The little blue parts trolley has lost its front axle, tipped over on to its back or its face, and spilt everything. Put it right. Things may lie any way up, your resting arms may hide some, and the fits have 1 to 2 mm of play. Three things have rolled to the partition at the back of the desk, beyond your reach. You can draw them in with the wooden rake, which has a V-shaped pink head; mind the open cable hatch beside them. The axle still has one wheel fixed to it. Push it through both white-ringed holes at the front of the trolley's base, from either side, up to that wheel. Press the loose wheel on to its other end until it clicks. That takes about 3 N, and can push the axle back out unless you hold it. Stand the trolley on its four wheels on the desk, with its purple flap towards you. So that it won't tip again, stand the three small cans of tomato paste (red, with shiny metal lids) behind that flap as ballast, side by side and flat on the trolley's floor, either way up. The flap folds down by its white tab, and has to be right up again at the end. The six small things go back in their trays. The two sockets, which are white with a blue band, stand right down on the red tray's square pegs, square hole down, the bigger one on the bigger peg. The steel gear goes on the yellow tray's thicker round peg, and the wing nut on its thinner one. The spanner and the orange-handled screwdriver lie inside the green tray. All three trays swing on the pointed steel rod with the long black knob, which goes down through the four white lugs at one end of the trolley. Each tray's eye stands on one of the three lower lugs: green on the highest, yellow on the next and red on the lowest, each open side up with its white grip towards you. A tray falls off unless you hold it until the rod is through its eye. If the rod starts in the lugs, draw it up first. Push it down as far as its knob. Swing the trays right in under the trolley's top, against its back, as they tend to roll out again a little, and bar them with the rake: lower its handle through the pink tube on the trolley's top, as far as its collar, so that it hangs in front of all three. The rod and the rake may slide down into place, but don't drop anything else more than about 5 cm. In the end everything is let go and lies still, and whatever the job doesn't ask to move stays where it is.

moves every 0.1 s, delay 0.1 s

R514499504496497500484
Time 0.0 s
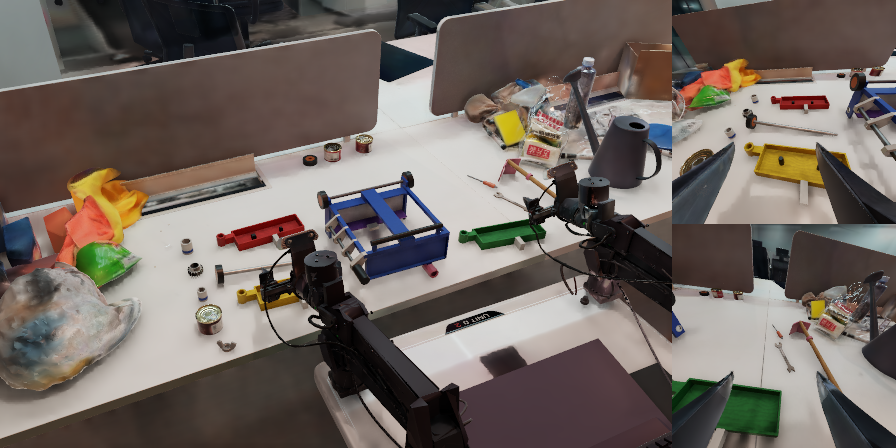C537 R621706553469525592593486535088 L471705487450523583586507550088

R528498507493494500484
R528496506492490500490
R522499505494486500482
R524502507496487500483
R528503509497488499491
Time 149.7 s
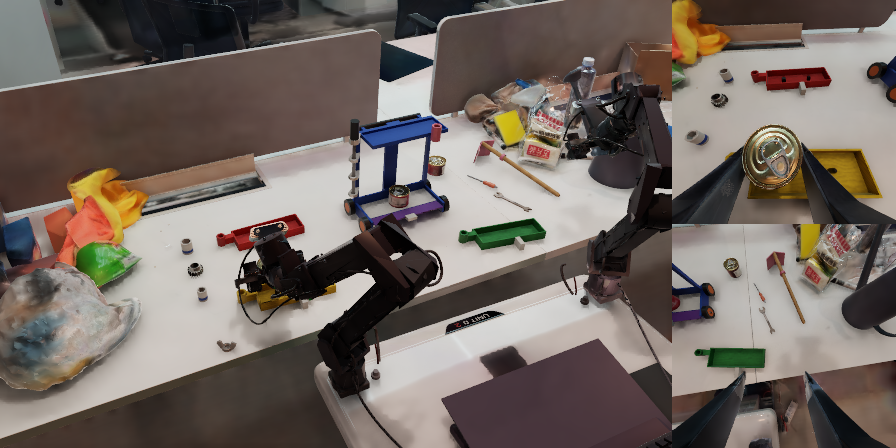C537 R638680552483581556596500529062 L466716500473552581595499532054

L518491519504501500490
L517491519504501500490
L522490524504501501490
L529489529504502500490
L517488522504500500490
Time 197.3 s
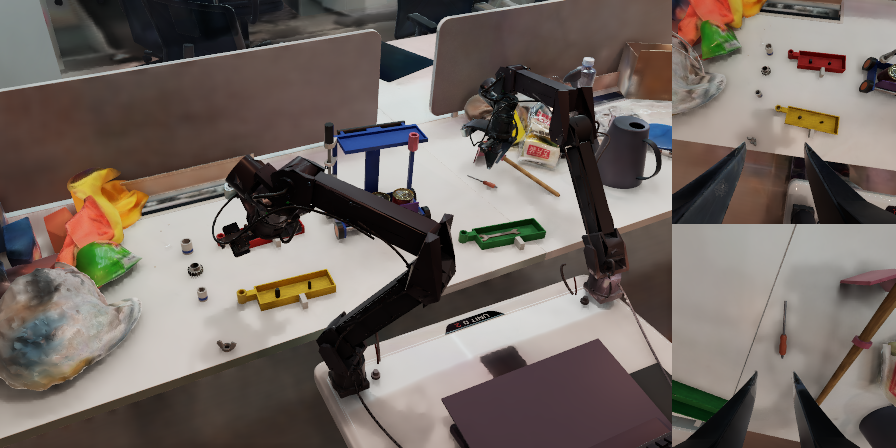C537 R605717602497600502567501574037 L461680472469582549584499554062

R502503506501504500500
R501500504
R501498502
R501497502
R501498502
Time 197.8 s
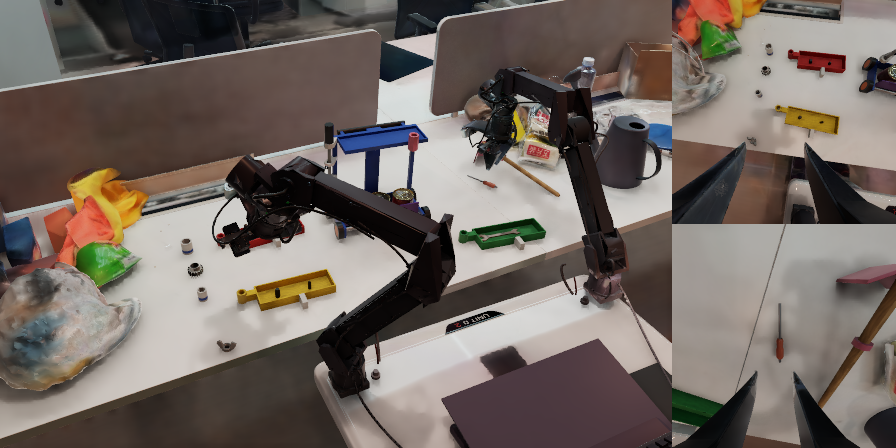C537 R605718603497600502569501572037 L461680472469582549584499554062

R501498502
R501498501
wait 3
R501512501
R501523502
R500521502
R499518503
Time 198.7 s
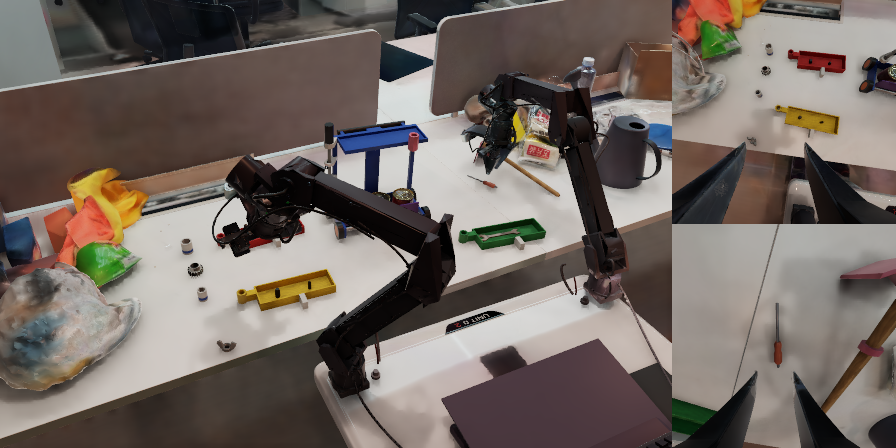C537 R606723604497600503570500572037 L461680472469582549584499554062

R499518502
R499518501
R499515501
R499511500
R500510500
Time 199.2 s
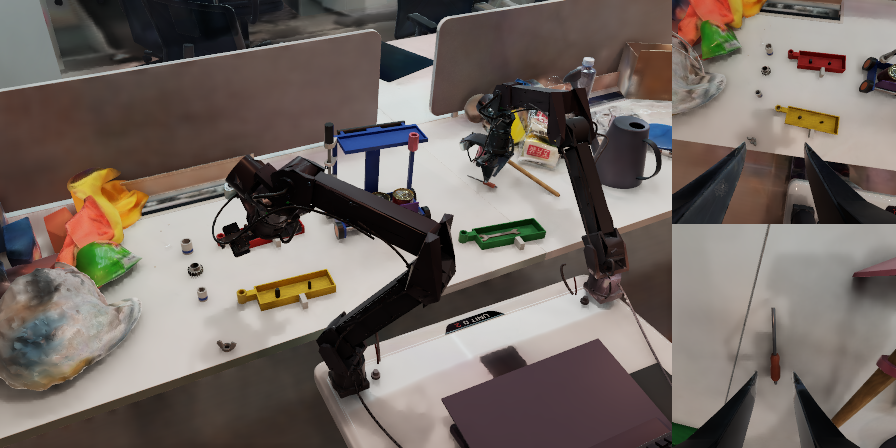C537 R606730604497600503570500572037 L461680472469582549584499554062

R500510500
R499511500
R499511499
R499509499
R500506499
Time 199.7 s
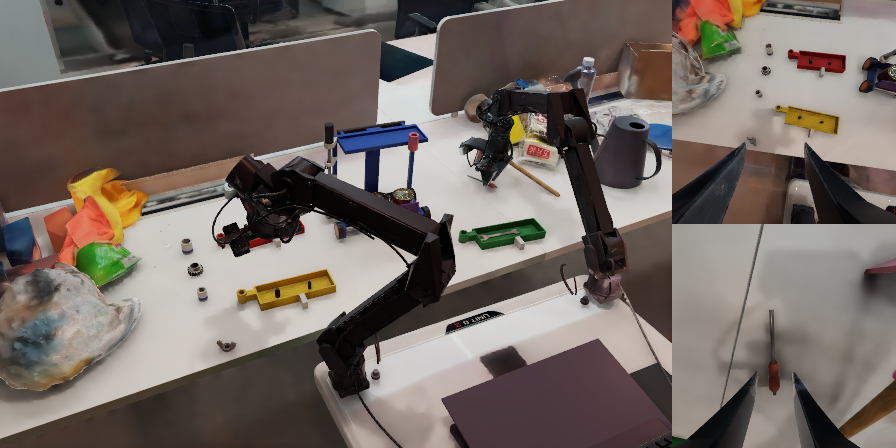C537 R606733605497600503570500572037 L461680472469582549584499554062

R500504499
R500503499499500500463
R500502499499500500463
R499502499499500500477
R499501499499500500489
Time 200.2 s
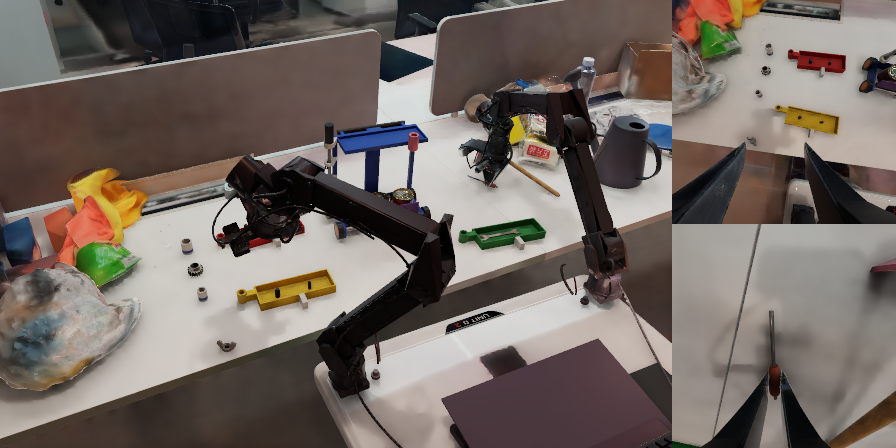C537 R606734605497600503570500572012 L461680472469582549584499554062

R500501499499500500489
R500501499500500500489
hold
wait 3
R500484495499496500490
R501467491498493501490
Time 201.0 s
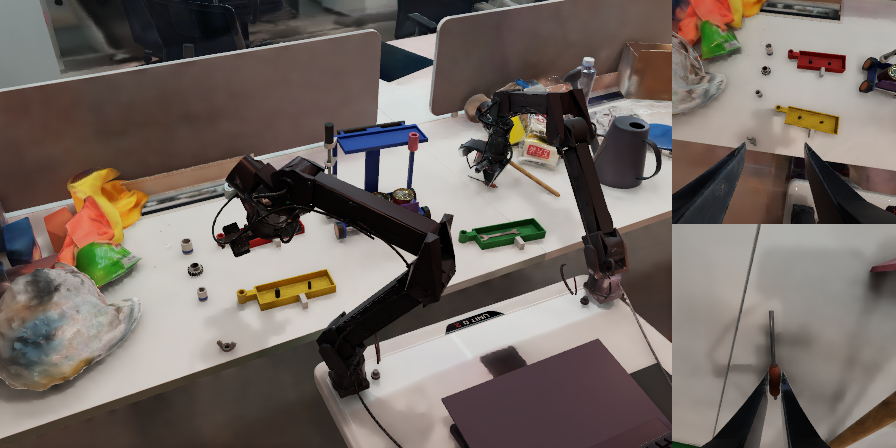C537 R606733604497600502569500572012 L461680472469582549584499554062

R501460477496486502490
R499461466495481503490
R499473459494480503490
R500482459494480503490
R498486468496484503490
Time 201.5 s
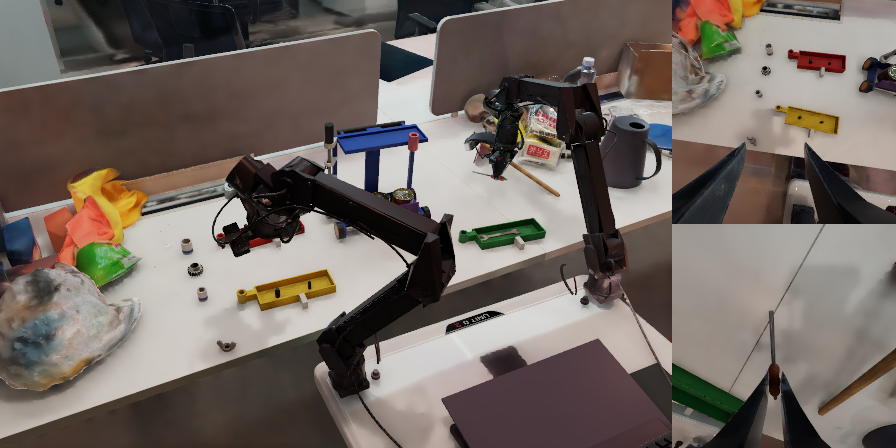C537 R607720589495600492550509586012 L461680472469582549584499554062

R498488469496484503490
R499489466496483503490
R498490468496485503490
R498491468496485503490
R499493464496483503490
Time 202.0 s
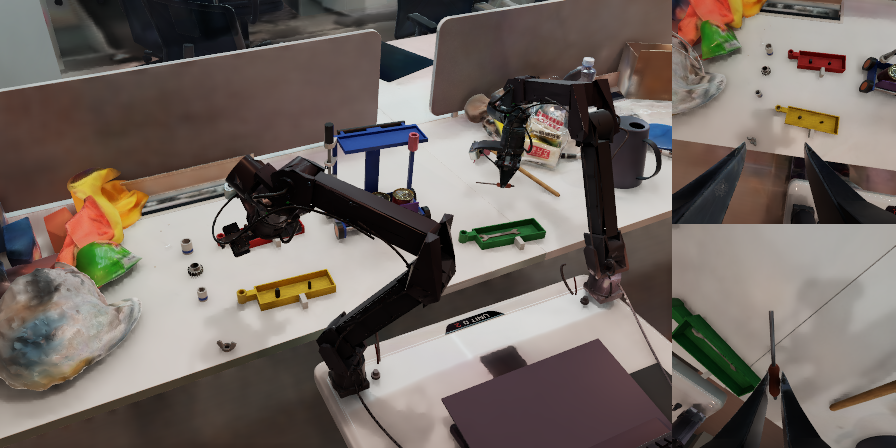C537 R607717575494599485529516594012 L461680472469582549584499554062

R498494468496485503490
R498495468496485503490
R499498464495483503490
R498497468496485503490
R498500469496485504490
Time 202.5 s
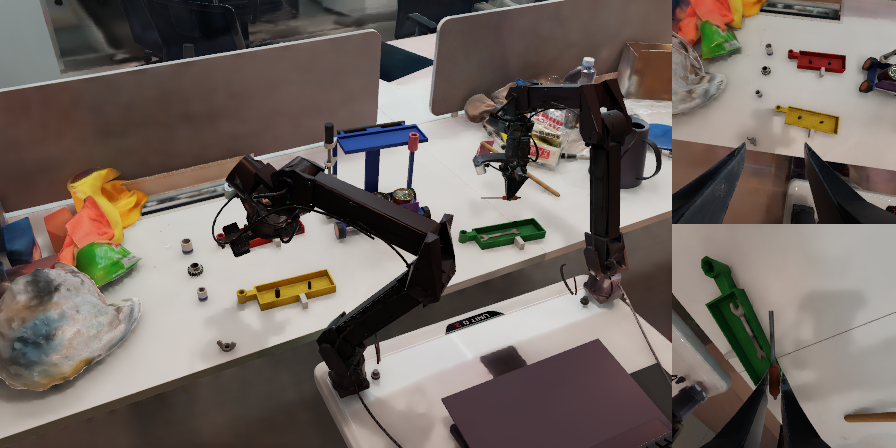C537 R607716559496597476506524597012 L461680472469582549584499554062

R499502470496485503490
R498503472496486503490
R497500483497491503490
R498503489498493503490
R499507490498493502490
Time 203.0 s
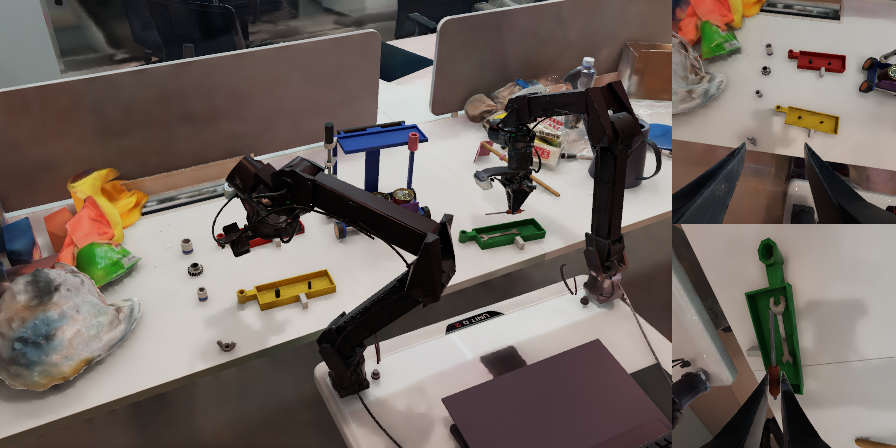C537 R607718549498596471489529595012 L461680472469582549584499554062

R498508489498493502490
R498506492498493502490
R498504493499494502490
R498503494499495502490
R498503493499496502490
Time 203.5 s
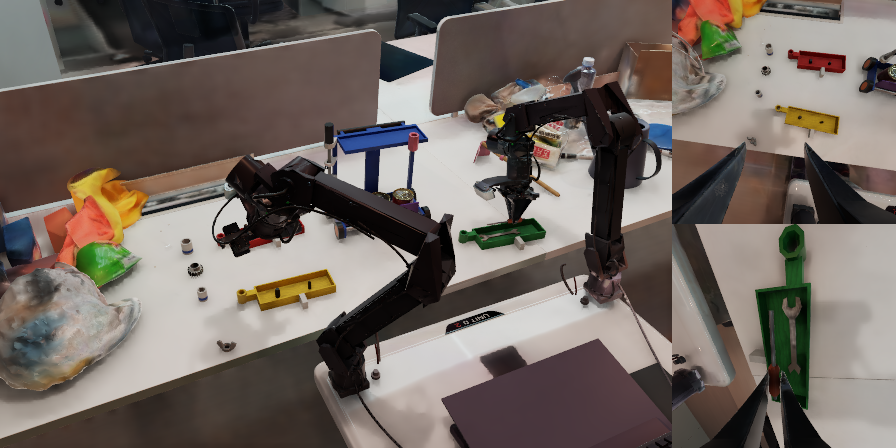C537 R608722545500595468480531593012 L461680472469582549584499554062

R498503494499496502490
R498503494498496502490
R498500496499497502490
R498499498
R498498499
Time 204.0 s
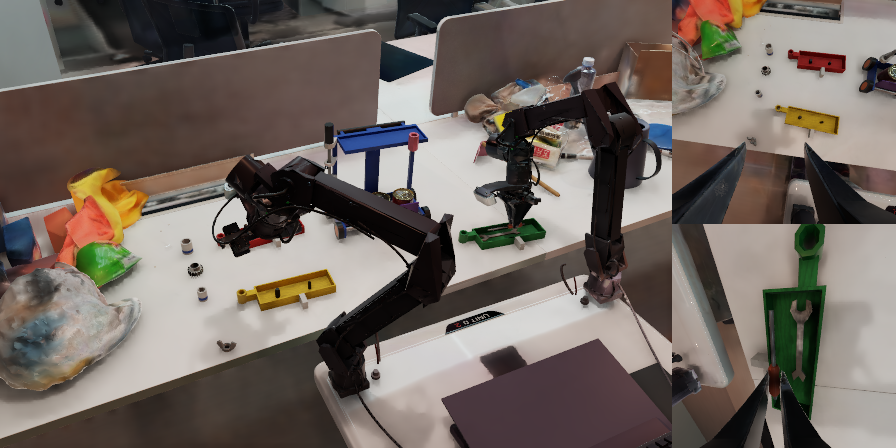C537 R608724543501595467476532592012 L461680472469582549584499554062

R498498499
R498498498
R498498498
R499498499
hold
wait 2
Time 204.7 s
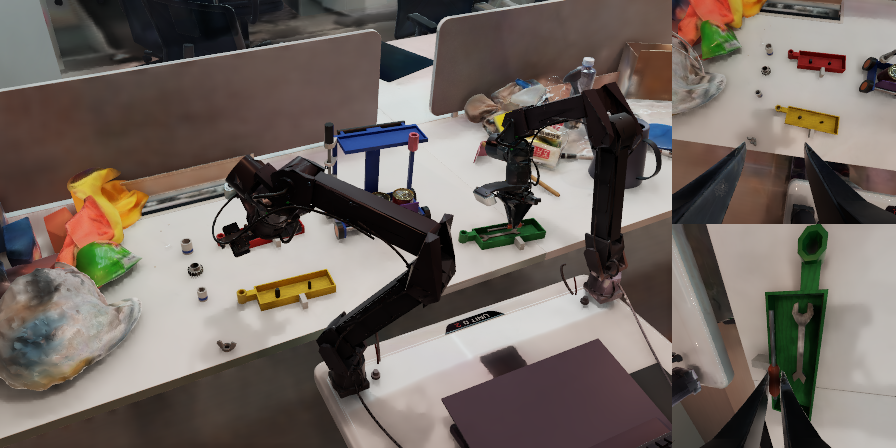C537 R607724543500594467475532591012 L461680472469582549584499554062

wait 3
R500506500501499496490
R499511500502498493490
R500511501502498494490
R501511501501500496490
R502512501
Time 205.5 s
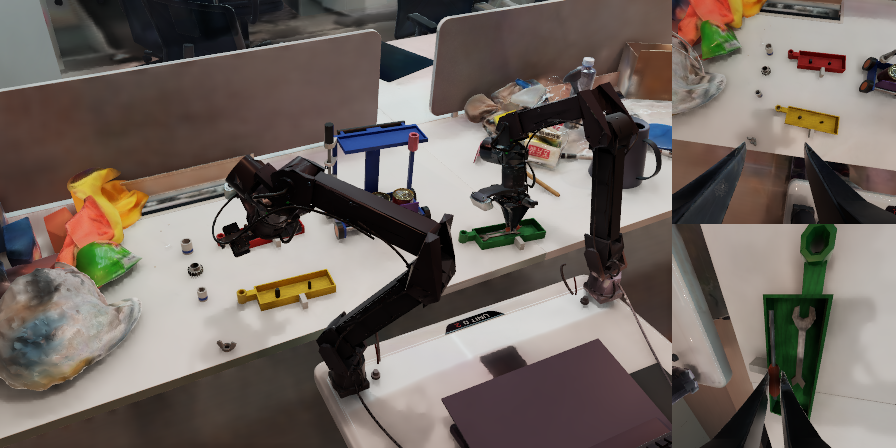C537 R606726543505595468474532591012 L461680472469582549584499554062

R502513501
R502511501
R502510501
R502510501
R502511501
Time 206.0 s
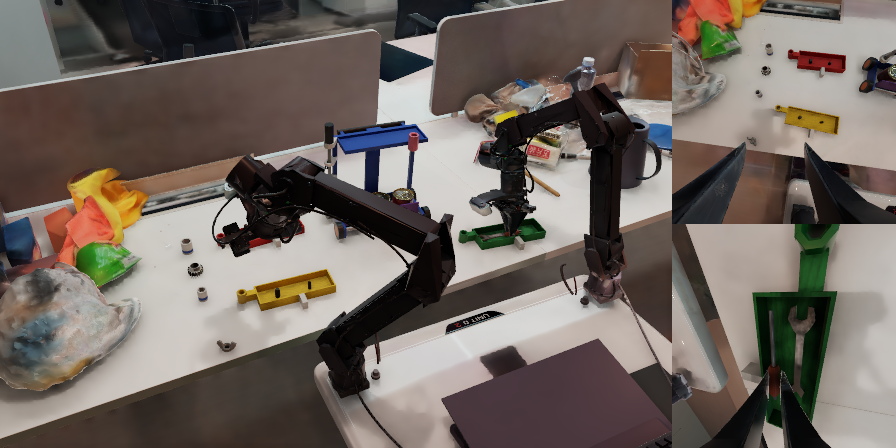C537 R607730543505595468475532591012 L461680472469582549584499554062

R502509501
R502506501501500499514
R502503501501500499505
R502503501
R502502501
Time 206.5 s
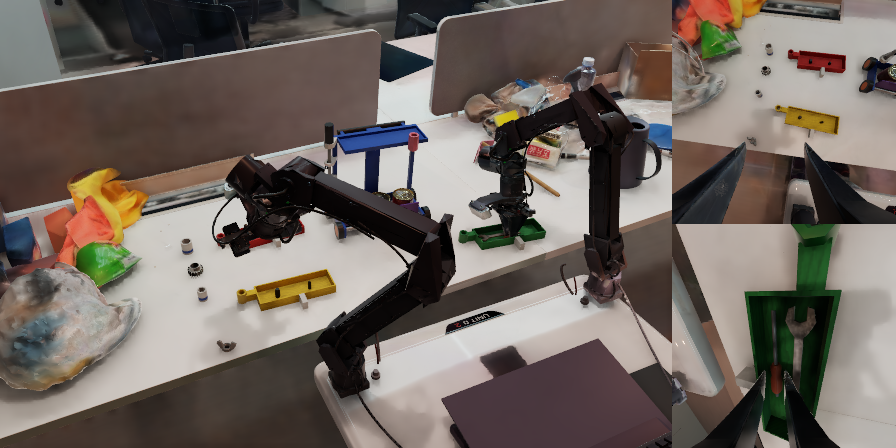C537 R607732543505595468475532591017 L461680472469582549584499554062

R502502501
R501502501
hold
hold
hold
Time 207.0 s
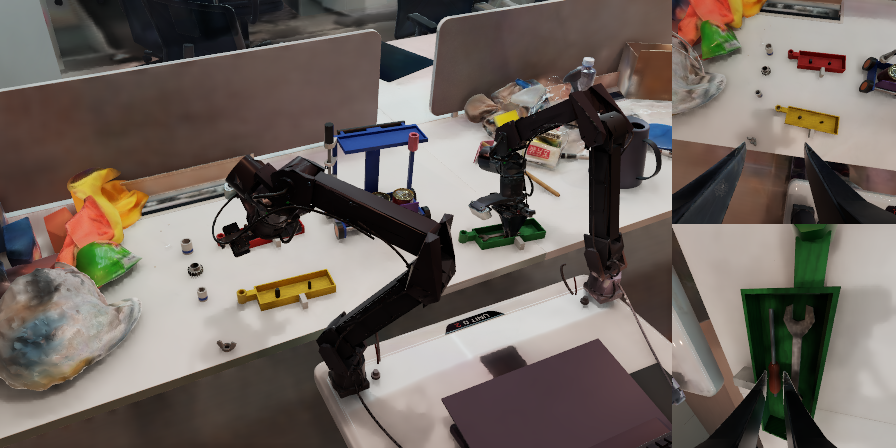C537 R607732543506595469475532591017 L461680472469582549584499554062

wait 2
R500491500 L510510503497503499492
R500481500 L520521506495506498492
R501476499 L523526506495506497495
R501473499501503501500 L520527505496504498491
R502471499502507502500 L518529506497503499491
R502469499503509503500 L517531506497503499494
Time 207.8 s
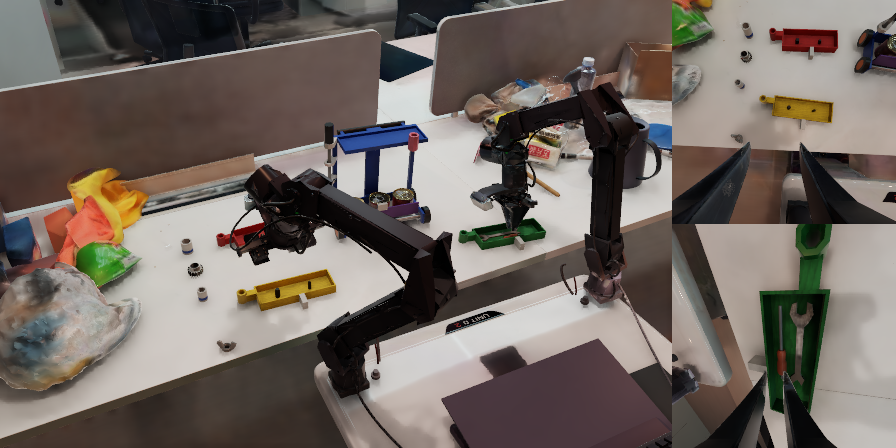C537 R607723543505595471477530593017 L471692475478586546589499545048

R501478499502507502500 L510521505
R501480499502508502500 L510521505498501500492
R502479499503511503500 L512526506498502500492
R502475500504512505500 L516533506497503499495
R502482500503509504500 L509521505
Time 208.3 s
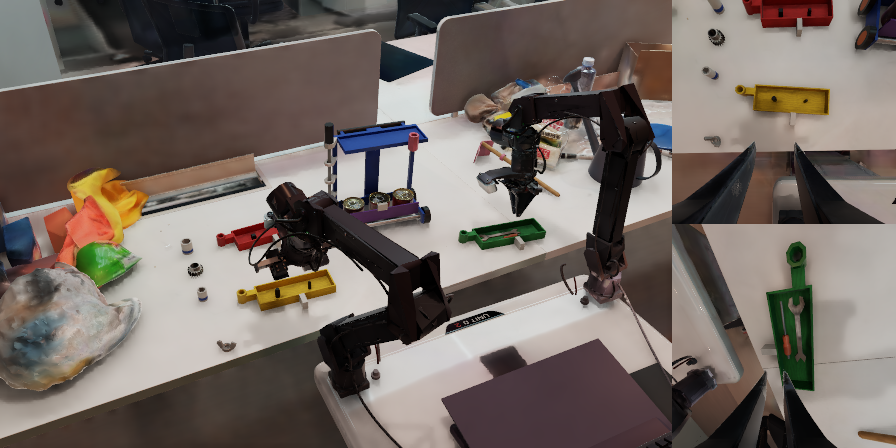C537 R608713544497597476490524597017 L479706477483589542592499539040

R502484500503509503500 L507521507499502500500
R502482500503511503500 L507527509498503500500
R502478500504512504500 L511535509497504499500
R501484500503508504500 L506522507
R503482501504511504500 L500507505
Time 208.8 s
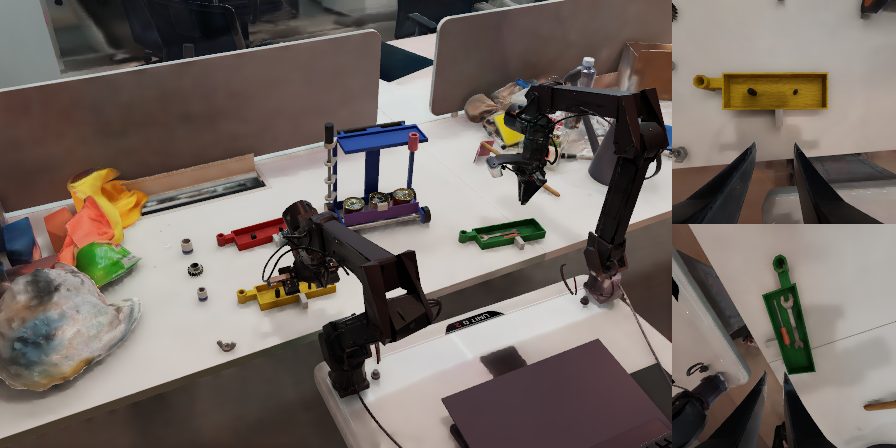C537 R610705544491598482504518598017 L484718480487591539594499534040

R505477502506516505500 L497500503
R507472503507519507500
R507472502507519507500
R507474502507519507500
R508475503507520506500
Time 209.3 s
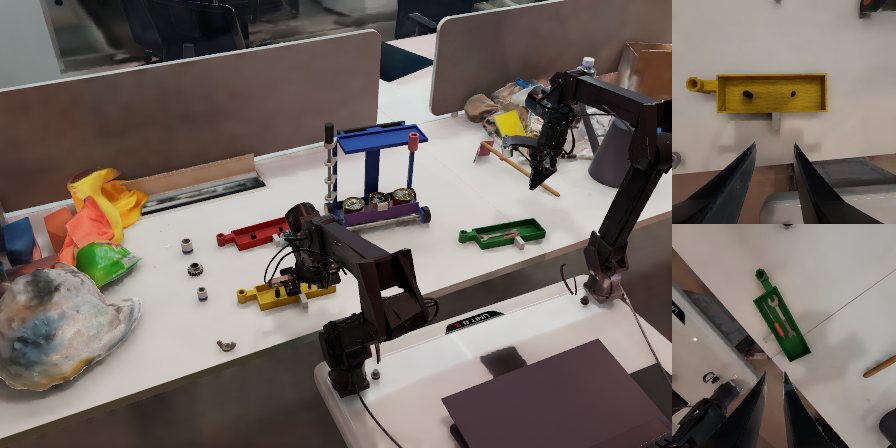C537 R614695545481598497530509595017 L484718481486590541594499534040

R508476503507520506500
R509477504507519506500
R509478504508519507500
R510479504508519507500
R510480505508519507500
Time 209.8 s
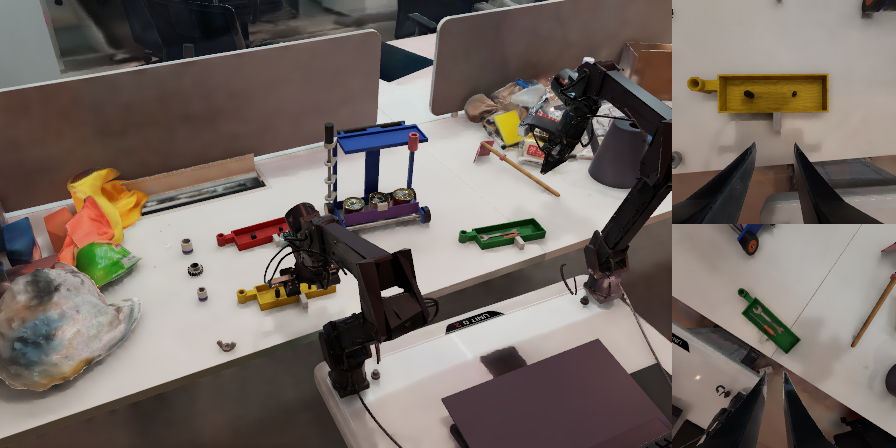C537 R619685546475596515557502582017 L483718481486590540594499534040

R510481507509519507500
R511482508509519507500
R512483508509519507500
R514487508509519506500
R515489508509519506500
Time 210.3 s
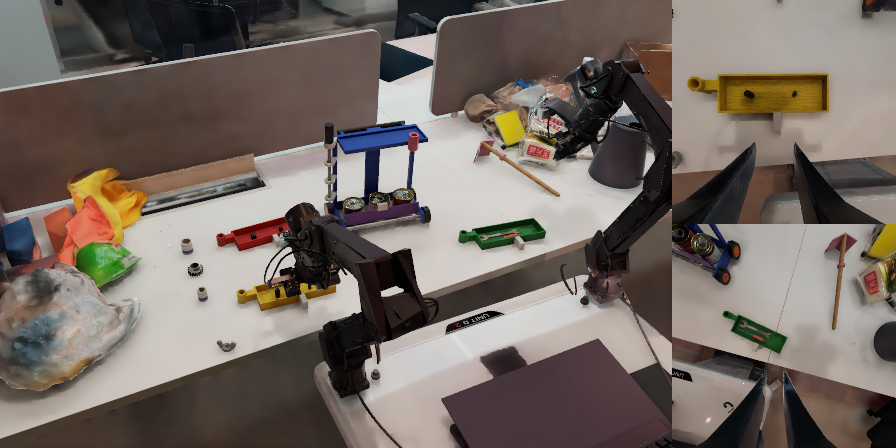C537 R626678548475591534579499561017 L483718481486590540594499534040

R517492509509519506500
R518495509509519506500
R511496508507512504500
R508499507506507503500
R508502507505505503500
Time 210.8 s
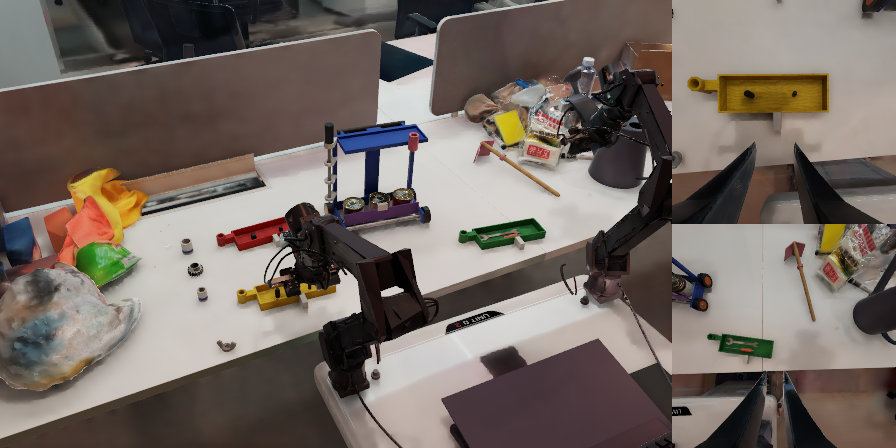C537 R633678550480586547592499540017 L483718481486590540594499534040

R509503507505505503500
R506501507505504502500
R505500507505503501500
R505500506504502501500
R506500506504503502500
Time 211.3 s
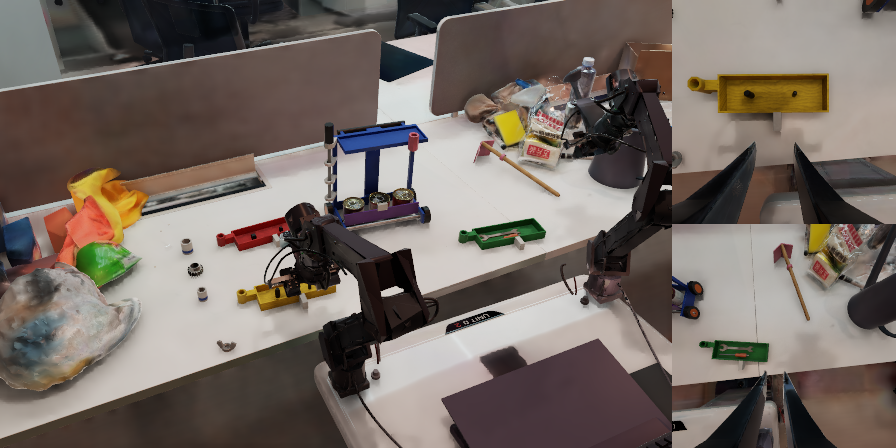C537 R637680551482584551595500532017 L483718481486590540594499534040

R505500506504503502500
R503499506504501501500
R501497505504500500500
R500496504503499500500
R499496504503499500500
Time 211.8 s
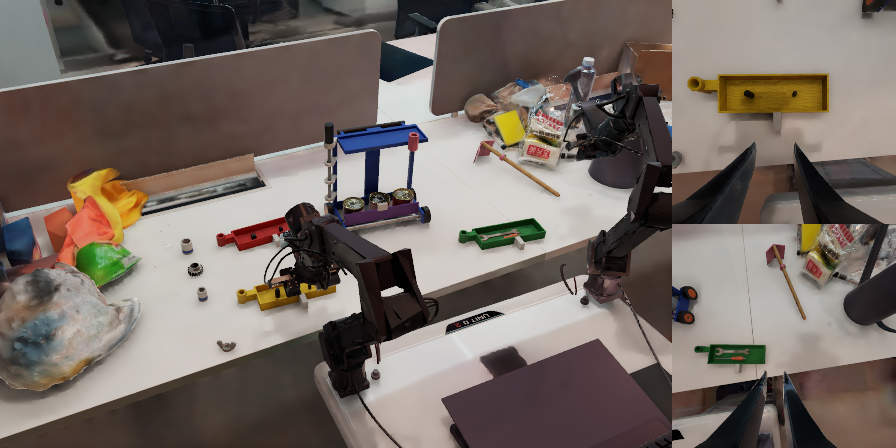C537 R639681551483583553596501529017 L483718481486590540594499534040

R499496504
R499496504
R499497503
R499498502
R500498501
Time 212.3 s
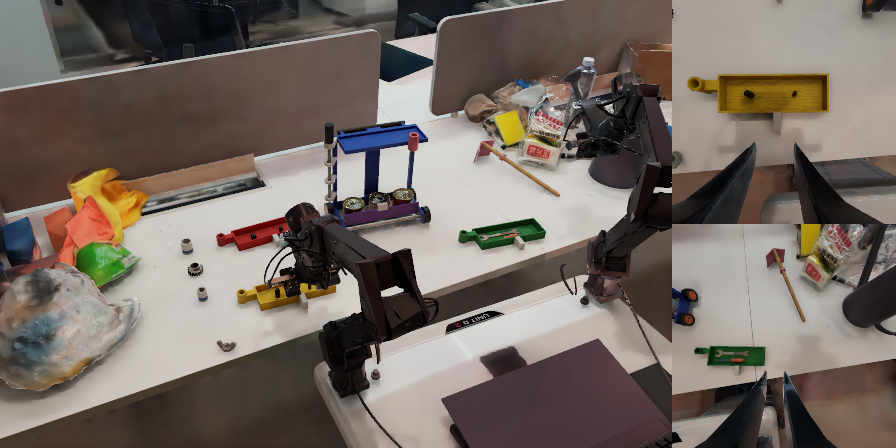C537 R639681552483582555596501529017 L483718481486590540594499534040

hold
hold
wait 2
L498511506
L497521510
L497518509
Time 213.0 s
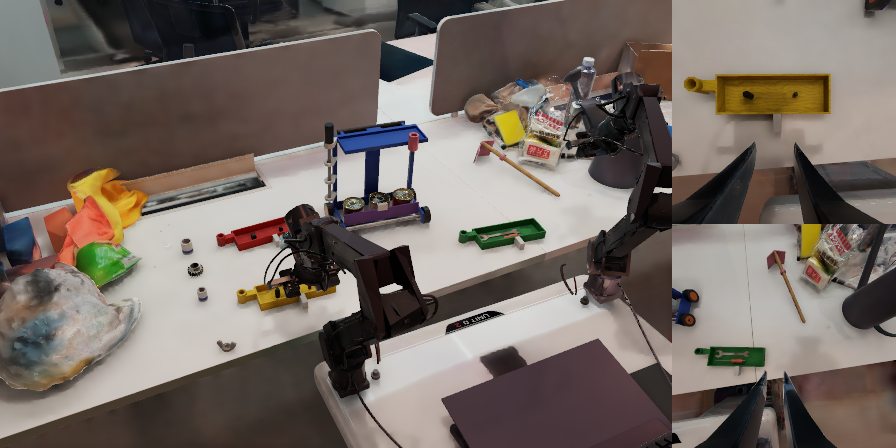C537 R638680552483582555596500530017 L483723482486591539594499535040

L496513510
L497512510
L498512508
L498509507501499500500
L498507505
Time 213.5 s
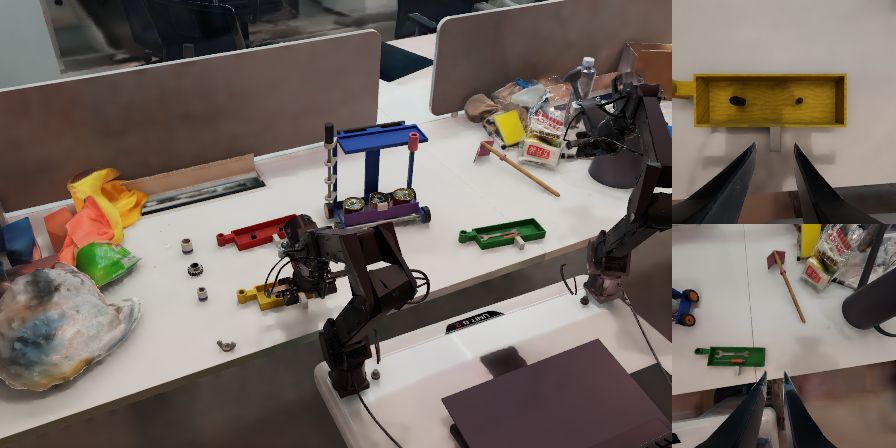C537 R639680552483582555596500530017 L482729485486591540594499535040

L499506504
L499506504
L499507505
L499507505
L499505504
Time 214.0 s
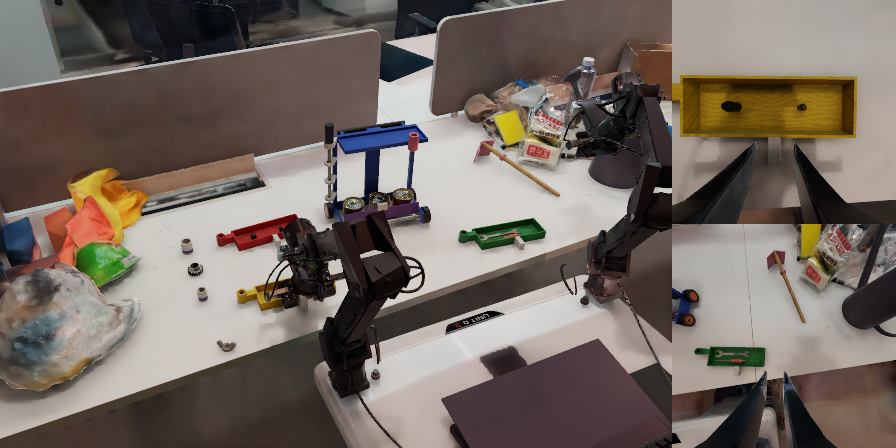C537 R639680552483582555596500530017 L481733486486591540593499536040

L499502502
hold
L501500500500501500460
L501500500500501500460
L500500501500501500474
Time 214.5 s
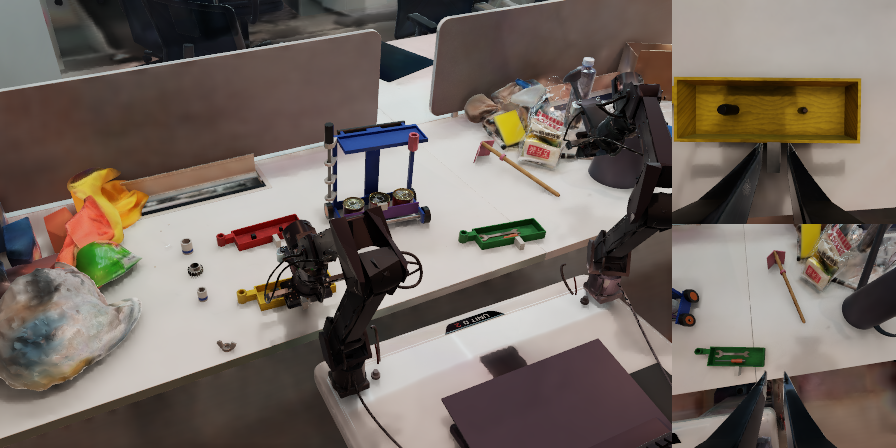C537 R639680552483582555596500530017 L481733487486590540593499536012

L500500500500500500489
L501500500500500500489
L501500500500500500489
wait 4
L503488502500497500490
L505476503500494500490
L514475510500488500490
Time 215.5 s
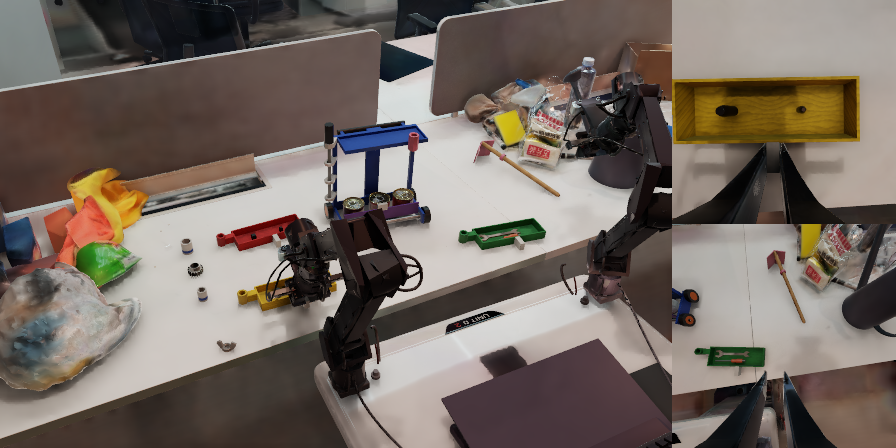C537 R639680552483582555596500530017 L482729488485590540593499538012

L522483513500482499490
L529491515499478499490
L528493516500476499490
L528495518501475500490
L526496517501475500490
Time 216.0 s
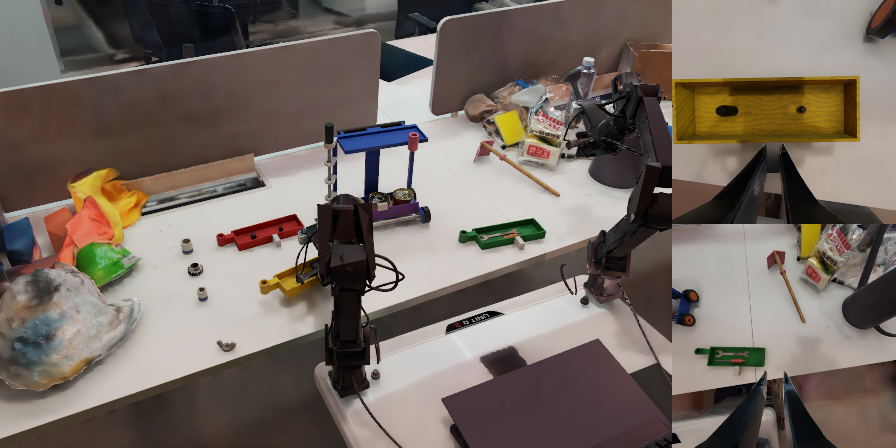C537 R639680552483582555596500530017 L497724496476591533579499561012

L515497510501483501490
L511498508501485501490
L512500508500486502490
L515500510500486502490
L508499506500490502490
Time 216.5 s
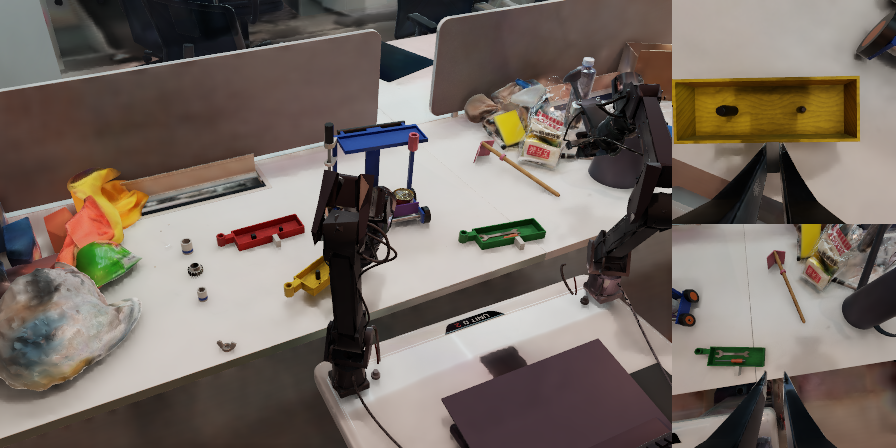C537 R639680552483582555596500530017 L506725501469591527563498577012

L504501504500491502490
L503503504500492502490
L504503504500493502490
L502502503500493502490
L502502503500494503490
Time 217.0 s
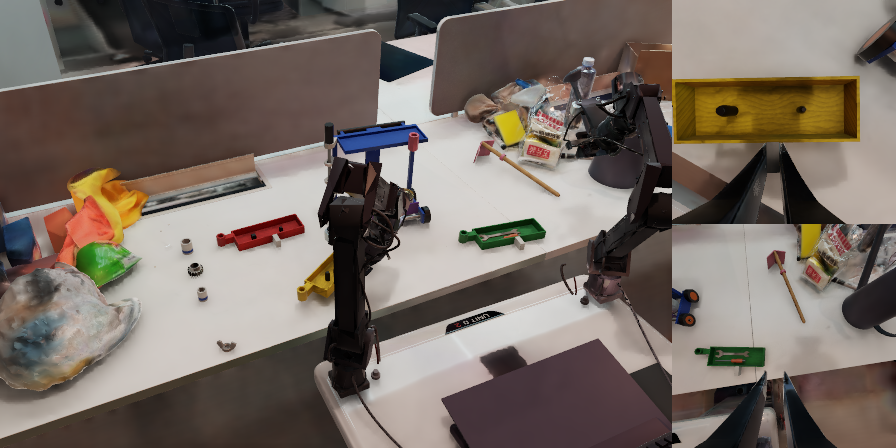C537 R639680552483582555596500530017 L510727503467591524554498584012

L502502502500494503490
L502502502500495503490
L499500502500496502490
L497499501500498502490
L496498500
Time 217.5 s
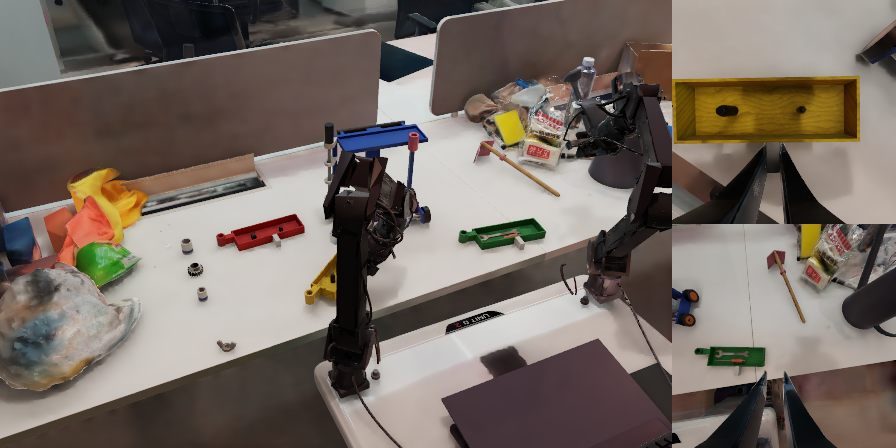C537 R639680552483582555596500530017 L512728505465591522549498587012

L496498499
L497498499
L497498499
L497499500
L498499500
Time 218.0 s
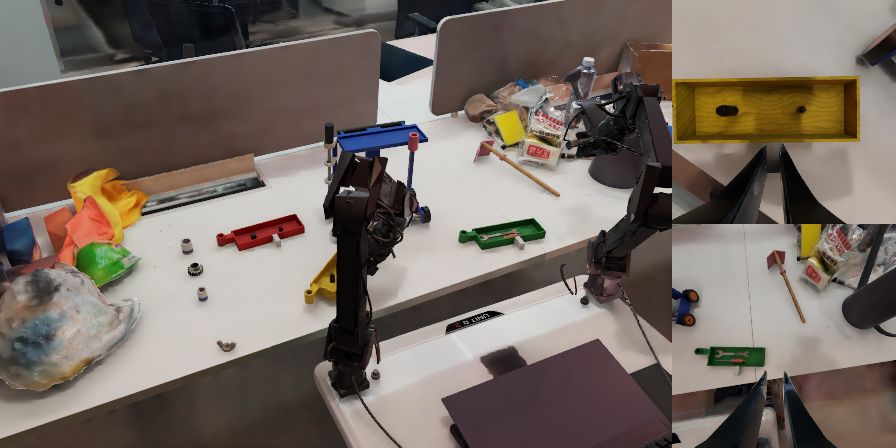C537 R639680552483582555596500530017 L511728504464591521548499587012

hold
hold
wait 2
L500504500
L500508500499500501490
L500510500
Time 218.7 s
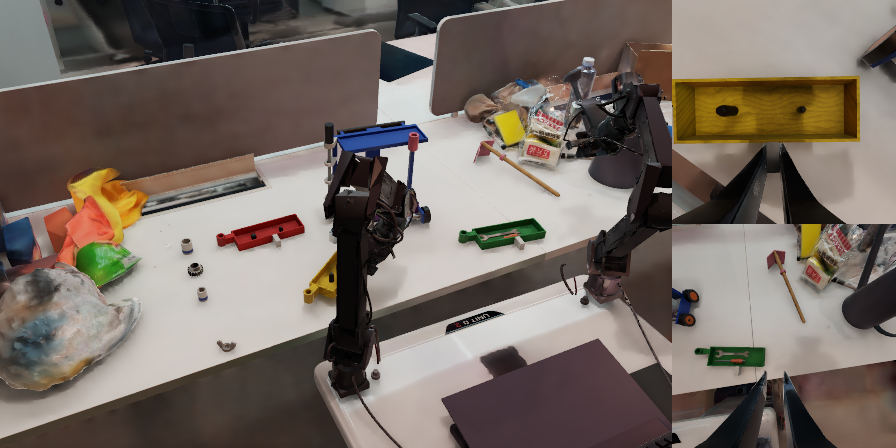C537 R639680552483582555596500530017 L511728505463591521548500587012

L500509500
L500508501
L500509501
L500508500
L501505500500500500514
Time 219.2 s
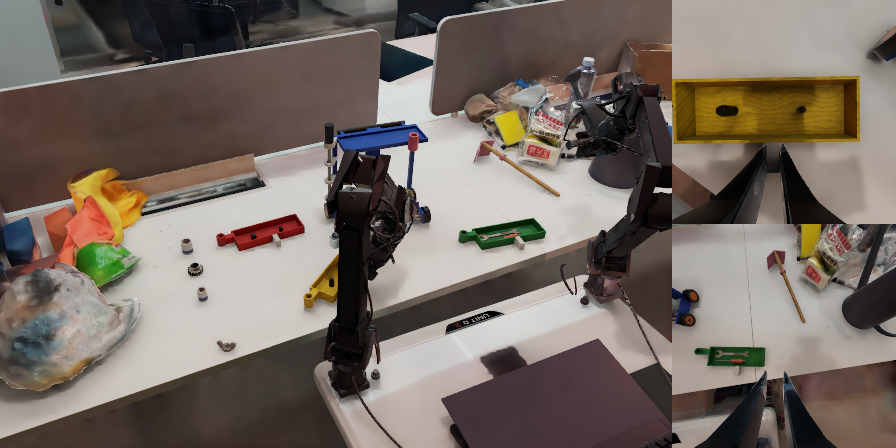C537 R639680552483582555596500530017 L511732505463591520548500587012

L500502500500500500512
L500501500500500500510
hold
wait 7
L500485499
L500470499
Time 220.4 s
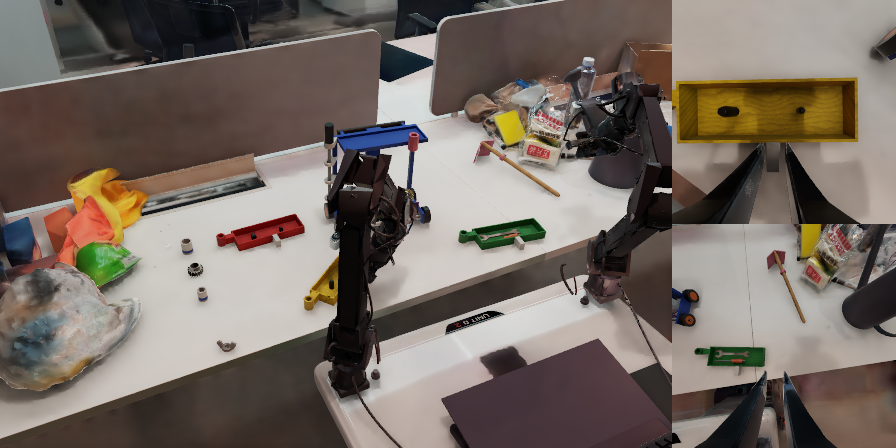C537 R639680552483582555596500530017 L511732504462591520548501587023

L489467507501505500500
L477475513500510501500
L470481516499514501500
L471484520500515500508
L471487522501515500508
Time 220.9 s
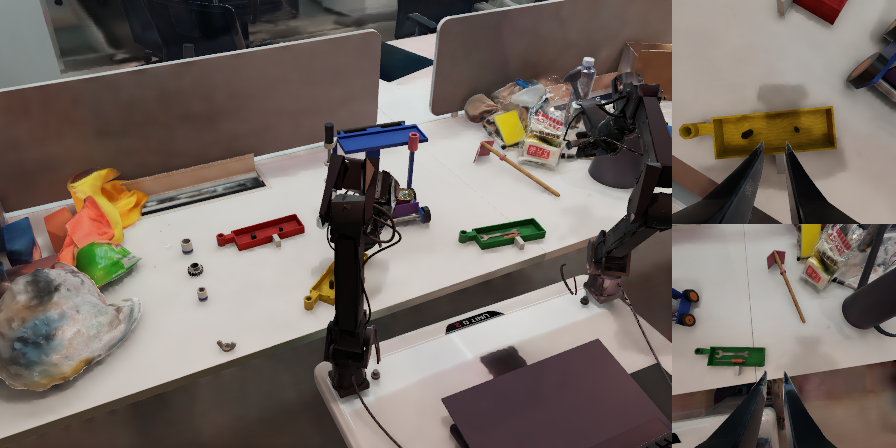C537 R639680552483582555596500530017 L501721510466591524559500581026

L471489523501515500505
L482491517501511500500
L481492518502511500505
L476493520501512500505
L468492524502513501500
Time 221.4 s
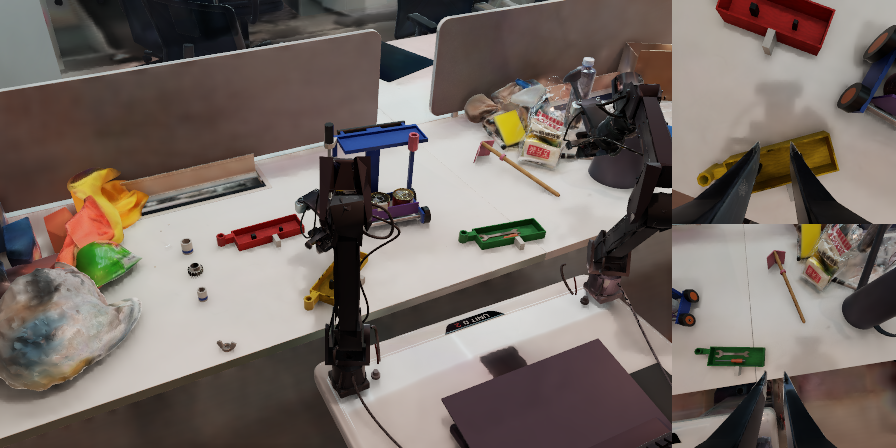C537 R639680552483582555596500530017 L489718517471591529571500571033

L480494518502510501500
L481495518502511500500
L476495521501512500500
L470494523502512500500
L480494518502510501500
